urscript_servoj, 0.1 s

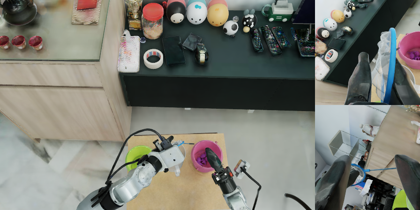R joints -18 -10 -22 -10 88 37 13, 335 -134 415, 86 40 30, 39 -16 -91, 48. L joints -75 43 -33 -21 -51 62 5, 362 -16 458, 69 -59 -42, -71 -46 -53, 13. Camera 59 32 1295, 46 -1 -89, -5 -100 -2
servoj([-0.3184, -0.1780, -0.3753, -0.1776, 1.5401, 0.6434, 0.2243]) # right
rq_move(83) # right
servoj([-1.3102, 0.7504, -0.5786, -0.3709, -0.8849, 1.0873, 0.0825]) # left
rq_move(210) # left

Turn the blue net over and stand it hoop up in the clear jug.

servoj([-0.3000, -0.1773, -0.3874, -0.1886, 1.5508, 0.6436, 0.2243]) # right
servoj([-1.3973, 0.7645, -0.6445, -0.3483, -0.8585, 1.1552, 0.0544]) # left
rq_move(226) # left
